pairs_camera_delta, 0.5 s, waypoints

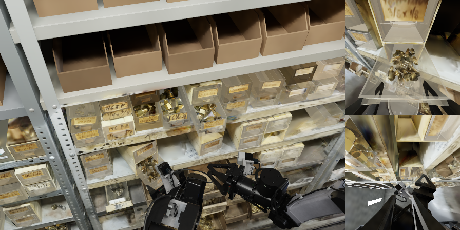R 119 169 1006, -83 -37 40, 4 70 72, 36. L -43 218 1099, -55 -31 77, 80 -46 39, 83. Camera 979, 0 -67 -74

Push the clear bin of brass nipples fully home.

R: rotation rx=+0.2 ry=+0.4 rz=+0.0 grip=+1 | L: position x=-7 y=-2 z=+2 rotation rx=-0.3 ry=+7.1 rz=+7.6 grip=-41
